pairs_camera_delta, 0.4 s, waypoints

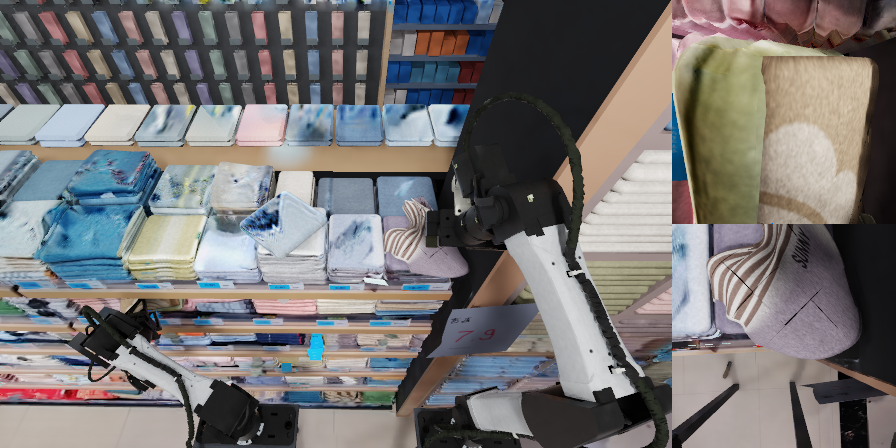R 228 23 654, 3 19 98, 100 3 -4, 93. L -565 246 1013, -22 -67 71, -9 -71 -70, 62. Camera 1072, 0 -64 -77

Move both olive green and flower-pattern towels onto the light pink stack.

R: position x=+0 y=+0 z=+0 | L: position x=-6 y=-9 z=-9 rotation rx=+1.4 ry=-2.6 rz=+1.8 grip=+1
